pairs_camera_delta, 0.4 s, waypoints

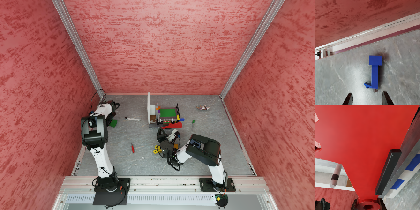R 24 172 892, -19 -68 70, 29 65 71, 26. L -408 171 900, -62 64 45, 19 -44 88, 35. Camera 892, 1 -64 -77

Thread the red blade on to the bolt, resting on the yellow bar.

R: position x=-4 y=-15 z=-9 rotation rx=+2.3 ry=-1.9 rz=+2.9 grip=-26 | L: position x=+0 y=-1 z=-1 rotation rx=+0.1 ry=+0.0 rz=+0.0 grip=-1
